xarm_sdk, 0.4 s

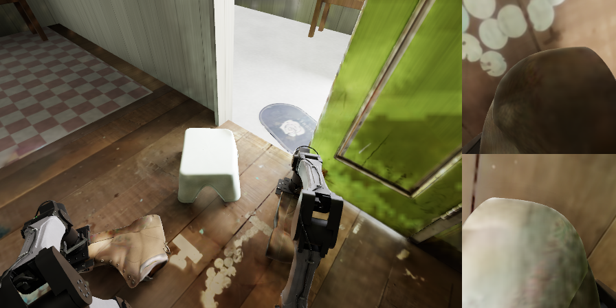R 413 -320 69, 2 -1 -100, -36 -93 1, 91. L 186 411 80, -2 7 -100, 89 46 1, 92. Camera -47 -63 859, 67 -1 -75, 0 -100 1
right.set_servo_cartesian([413.0, -319.9, 68.9, 179.7, -1.2, -21.1])
right.set_gripper_position(845)
left.set_servo_cartesian([186.1, 411.2, 80.0, 179.2, -4.4, 117.6])
left.set_gripper_position(849)

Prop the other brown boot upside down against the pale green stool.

right.set_servo_cartesian([413.7, -319.5, 71.8, 179.9, -1.7, -21.2])
right.set_gripper_position(808)
left.set_gripper_position(817)
